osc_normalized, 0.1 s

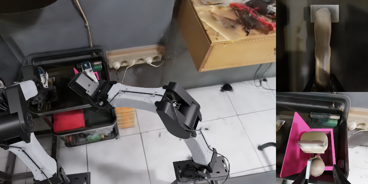R 361 134 129, 73 17 -67, 24 -97 1, 42. L 394 351 16, 38 4 -92, 9 -100 0, 29. Camera -121 18 848, 52 -8 -85, -12 -99 2

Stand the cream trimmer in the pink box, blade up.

[-0.033, -0.017, 0.030, -0.013, 0.003, -0.011, 0.10, 0.015, -0.007, 0.084, -0.016, -0.009, 0.000, 1.00]
